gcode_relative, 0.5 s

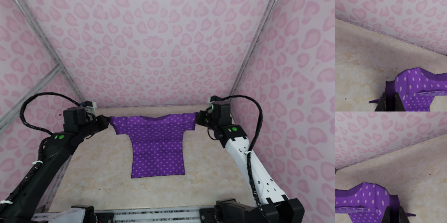R 395 -232 288, 81 26 -53, -1 -89 -46, 11. L 388 231 287, 79 -28 -54, 0 -89 46, 11. Camera -67 -64 832, 67 -1 -74, -3 -100 -2

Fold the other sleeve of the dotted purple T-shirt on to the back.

T1 G91 G1 X50.1 Y2.6 Z-52.6 A-1.7 B3.9 C-0.5 S0.0
T2 G91 G1 X50.7 Y0.0 Z-51.8 A1.7 B3.7 C0.6 S0.0
